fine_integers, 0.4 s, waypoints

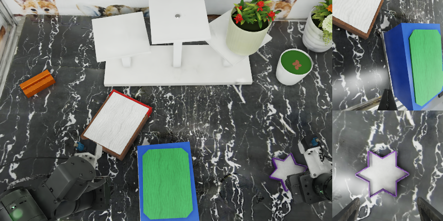R 177 -336 61, 38 6 -92, 25 -97 4, 85. L 139 142 110, 36 -46 -81, -8 -88 46, 0. Camera -17 6 836, 44 1 -90, 2 -100 -1
17705,-33558,6055,-30471,-4020,-6159,8489,13891,14214,10963,26018,176,5184,0

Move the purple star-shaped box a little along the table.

16583,-33054,5008,-30363,-3956,-5309,8454,13865,14229,10978,26030,187,5171,0
